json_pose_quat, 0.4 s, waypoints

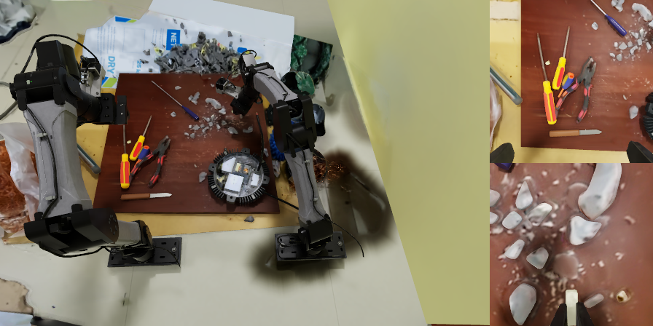R 501 -36 55, 17 36 -92, 88 -48 -3, 8. L 275 292 321, 48 0 -88, 1 -100 1, 92. Camera -190 -28 888, 49 -3 -87, -4 -100 2
{"right": {"position": [0.501, -0.036, 0.055], "rotation": [0.116, -0.843, -0.497, -0.167], "gripper": 0.008}, "left": {"position": [0.275, 0.292, 0.321], "rotation": [0.003, 0.969, 0.007, 0.248], "gripper": 0.092}}

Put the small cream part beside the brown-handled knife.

{"right": {"position": [0.375, 0.086, 0.061], "rotation": [0.114, -0.840, -0.495, -0.189], "gripper": 0.004}}
